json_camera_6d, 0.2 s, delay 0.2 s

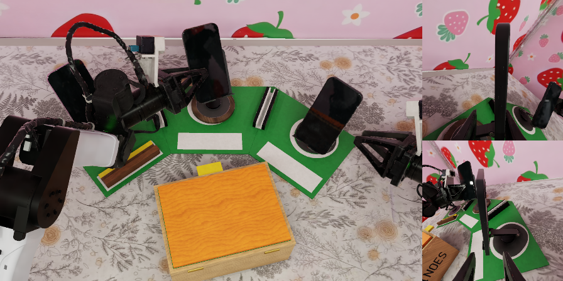R 279 -1 780, -76 -44 48, 63 -29 72, 34. L -28 -131 852, 82 -50 28, 47 31 -83, 32. Camera 759, 0 -53 -85
{"right": {"position": [0.279, -0.001, 0.780], "rotation": [0.181, -0.851, -0.493, 0.627, -0.286, 0.724], "gripper": 0.034}, "left": {"position": [-0.028, -0.131, 0.852], "rotation": [-0.325, -0.812, -0.485, 0.470, 0.307, -0.828], "gripper": 0.032}}

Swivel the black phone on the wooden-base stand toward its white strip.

{"right": {"position": [0.289, 0.007, 0.765], "rotation": [0.171, -0.849, -0.499, 0.597, -0.314, 0.738], "gripper": 0.034}, "left": {"position": [-0.030, -0.129, 0.859], "rotation": [-0.320, -0.820, -0.475, 0.484, 0.289, -0.826], "gripper": 0.032}}
